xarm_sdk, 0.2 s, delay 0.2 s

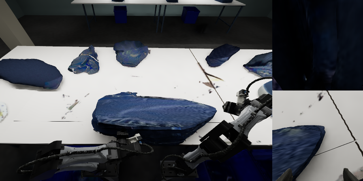R 280 -547 247, 63 -21 -75, -33 -94 -1, 74. L 189 107 127, 92 4 -39, -39 7 -92, 0. Camera -118 34 850, 66 -1 -75, 1 -100 1
right.set_servo_cartesian([280.4, -546.7, 247.4, -179.4, -41.4, -19.6])
right.set_gripper_position(671)
left.set_servo_cartesian([188.8, 106.7, 127.4, -112.8, 4.5, -89.3])
left.set_gripper_position(0)

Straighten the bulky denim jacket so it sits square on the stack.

right.set_servo_cartesian([280.4, -546.7, 247.3, -179.3, -41.4, -19.6])
right.set_gripper_position(677)
left.set_servo_cartesian([189.6, 104.7, 131.2, -112.1, 3.3, -88.9])
left.set_gripper_position(2)
